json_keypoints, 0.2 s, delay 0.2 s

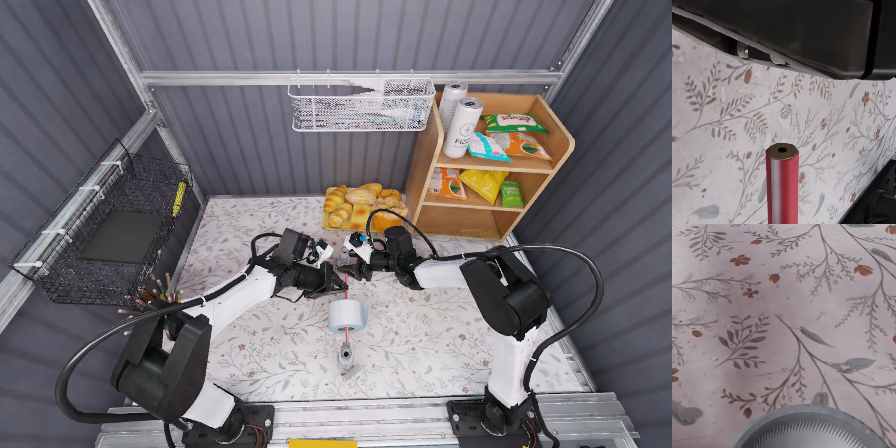R 387 31 79, 26 90 -35, 96 -29 -2, 56. L 276 36 126, 4 -82 -58, -7 -58 81, 7. Camera -60 57 791, 64 -1 -77, -2 -100 -1
{"right": {"points": [355.5, -77.1, 121.3, 351.0, 41.7, 80.1, 423.3, 19.9, 78.5]}, "left": {"points": [272.0, 134.3, 195.1, 275.4, 28.6, 136.8, 277.2, 44.0, 115.1]}}

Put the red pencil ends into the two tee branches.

{"right": {"points": [355.8, -76.4, 120.9, 354.0, 41.8, 78.9, 423.5, 19.9, 77.7]}, "left": {"points": [271.9, 134.2, 195.2, 275.5, 30.5, 134.2, 276.9, 42.0, 117.9]}}
